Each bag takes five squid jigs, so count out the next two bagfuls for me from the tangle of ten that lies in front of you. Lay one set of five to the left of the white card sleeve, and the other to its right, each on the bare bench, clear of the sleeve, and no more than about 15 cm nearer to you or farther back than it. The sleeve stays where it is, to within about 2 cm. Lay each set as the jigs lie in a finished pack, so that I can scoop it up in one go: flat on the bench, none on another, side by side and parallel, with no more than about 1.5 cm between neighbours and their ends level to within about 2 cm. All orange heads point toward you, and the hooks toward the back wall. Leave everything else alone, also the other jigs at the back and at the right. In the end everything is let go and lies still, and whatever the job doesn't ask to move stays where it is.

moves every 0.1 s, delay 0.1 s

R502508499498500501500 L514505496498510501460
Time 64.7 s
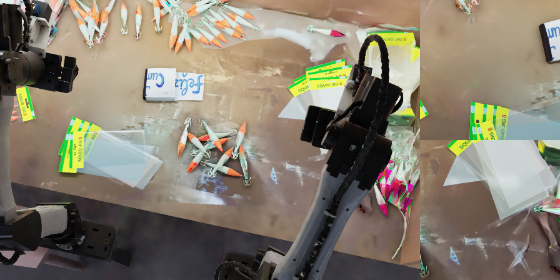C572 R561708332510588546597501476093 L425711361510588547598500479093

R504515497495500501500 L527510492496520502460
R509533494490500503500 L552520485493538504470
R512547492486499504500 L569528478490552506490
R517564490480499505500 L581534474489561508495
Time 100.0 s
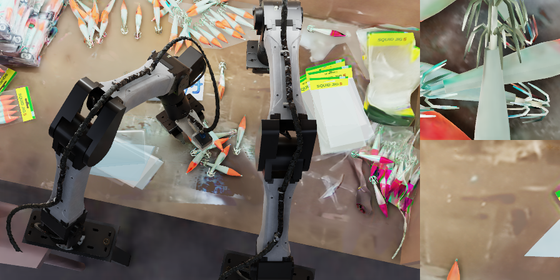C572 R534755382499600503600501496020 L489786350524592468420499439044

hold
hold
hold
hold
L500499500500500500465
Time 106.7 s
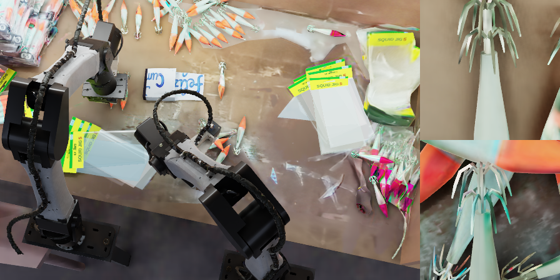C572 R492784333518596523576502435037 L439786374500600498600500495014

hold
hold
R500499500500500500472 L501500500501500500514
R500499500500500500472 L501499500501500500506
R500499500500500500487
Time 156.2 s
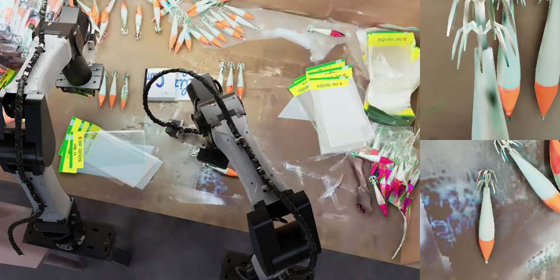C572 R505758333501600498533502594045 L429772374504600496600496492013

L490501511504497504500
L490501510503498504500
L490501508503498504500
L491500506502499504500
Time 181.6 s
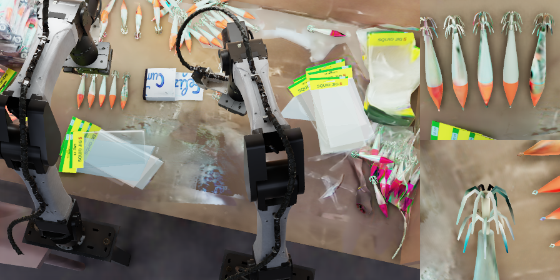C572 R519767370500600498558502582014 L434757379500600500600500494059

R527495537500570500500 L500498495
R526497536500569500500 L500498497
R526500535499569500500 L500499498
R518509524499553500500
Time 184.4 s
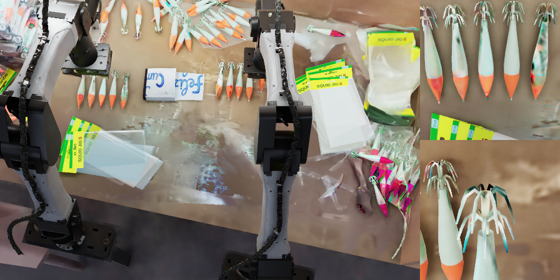C572 R533773386499600500600501494014 L434756378500600498600500494059

R498529497499496500500
R500522500
R501520500
R501516499
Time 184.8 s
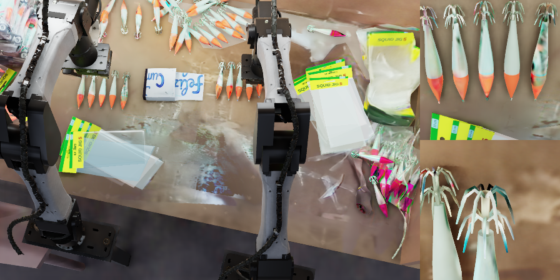C572 R532780386499600500600501497014 L434756378500600498600500494059

R501514498
R502513497
R502514496
R502512495
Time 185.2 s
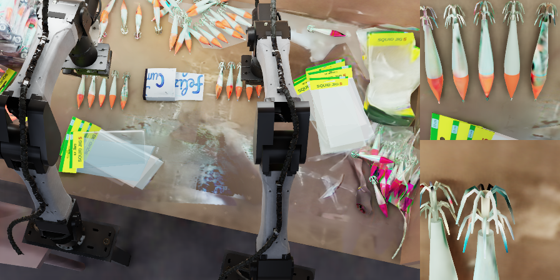C572 R532781387499600502600501497014 L434756378500600498600500494059

R502512494497500500500
R502511494497500500500
R502510493497500500500
R502511493496500500500
R502510493496500500500
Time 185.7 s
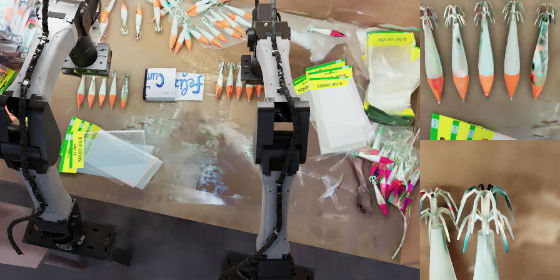C572 R532782387499600502600501497014 L434756378500600498600500494059

R502508494497500500500
R502508494
R502506496
R502503499
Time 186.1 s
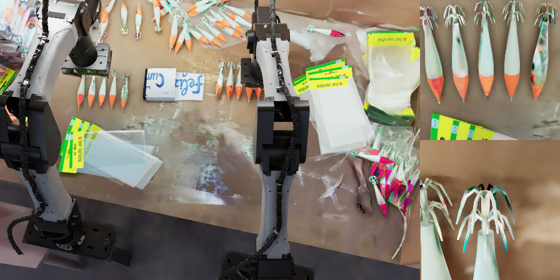C572 R532784385499600499600501497014 L434756378500600498600500494059

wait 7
R501499500
R503500500
R503500500
R502500500
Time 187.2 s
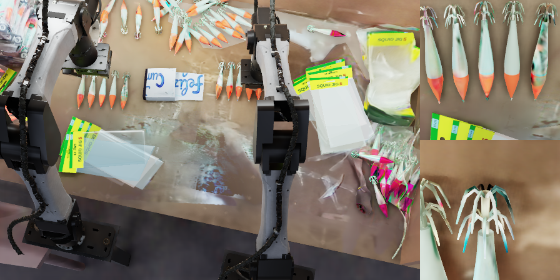C572 R532785385499600499600501498014 L434756378500600498600500494059

hold
hold
hold
R500500499500500500514
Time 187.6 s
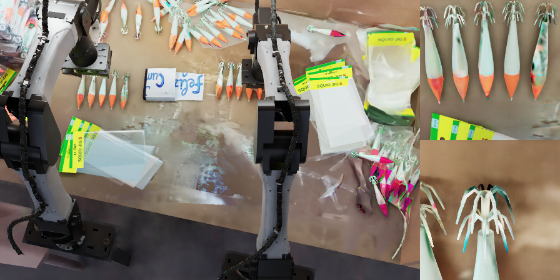C572 R533785385499600499600501498014 L434756378500600498600500494059

R500500499500500500506
R501491500
R501482501
R500462501
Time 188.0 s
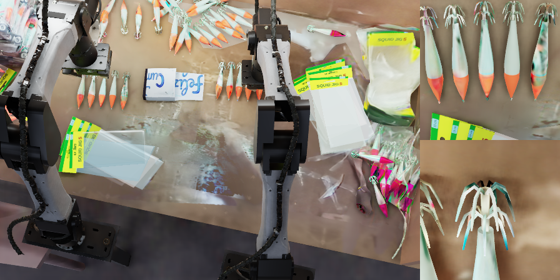C572 R533785385499600498600501498020 L434756378500600498600500494059

R499443502
R486429501503501500524
R473424497503502500523
R466439491504503501528
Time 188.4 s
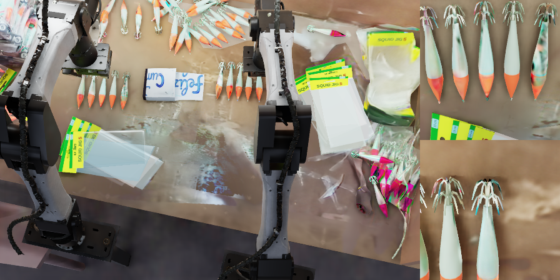C572 R532767389499600504600502497043 L434756378500600498600500494059

R462452489506504501517
R474473487503504501509
R488479492503504501500
R498482498503504500500
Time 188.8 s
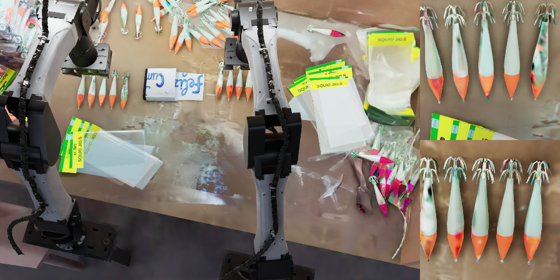C572 R521759387498600507600502498060 L434756378500600498600500494059

R500484498503503500500
R500484498503503500500
R501484499503503500500
R501485499503502500500
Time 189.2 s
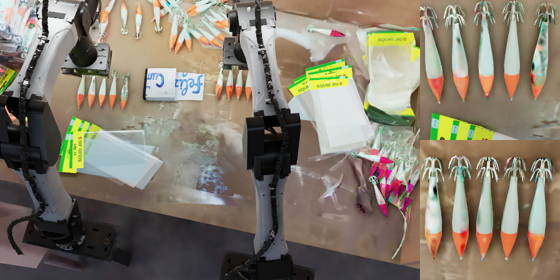C572 R521758387498600507600503496060 L434756378500600498600500494059

R501488499
R500492500
R500497500
hold
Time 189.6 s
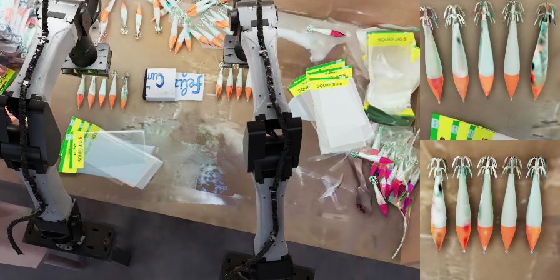C572 R521755386497599510600503495060 L434756378500600498600500494059

R500502501
R500502501
R500502501
R500502501
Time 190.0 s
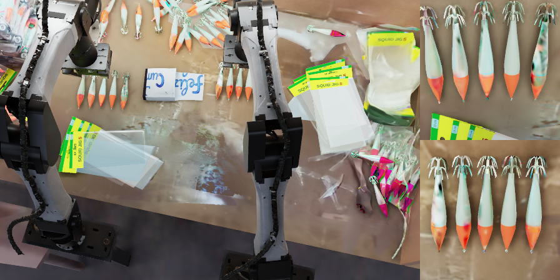C572 R521755386497599510600503495060 L434756378500600498600500494059

R500502501
R500502501
hold
hold
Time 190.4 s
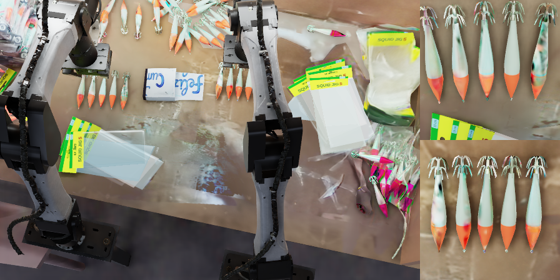C572 R521755386497599510600503495060 L434756378500600498600500494059

hold
hold
hold
hold
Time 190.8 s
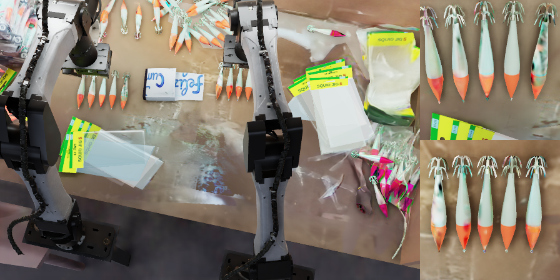C572 R521755386497599510600503495060 L434756378500600498600500494059

hold
hold
hold
hold
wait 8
done
